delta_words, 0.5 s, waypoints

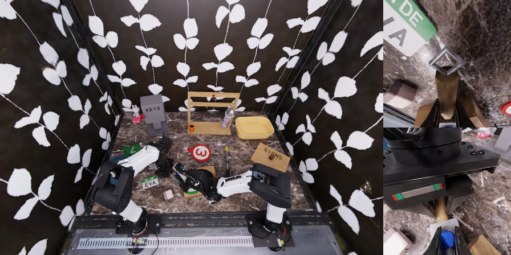R -64 798 339, -73 47 48, 55 1 83, 16. L -110 821 356, 20 98 -6, 32 -1 95, 20. Camera 873, 1 77 64, 100 -1 0

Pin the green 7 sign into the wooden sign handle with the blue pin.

R left 2 up 2 tipaway 0 open 20 L away 1 tipaway 0 close 13
